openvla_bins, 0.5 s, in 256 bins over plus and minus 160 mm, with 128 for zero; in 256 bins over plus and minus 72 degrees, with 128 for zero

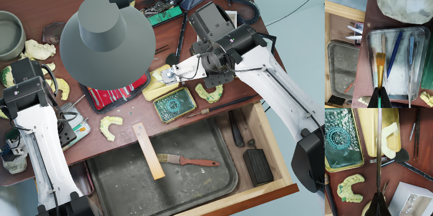R 90 -90 1059, -20 10 97, -31 -95 4, 3. L -231 65 1023, 1 35 94, -55 -78 29, 6. Camera 1065, 0 -25 -97

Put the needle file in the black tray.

129 127 124 128 128 128 0 128 126 124 129 128 128 5
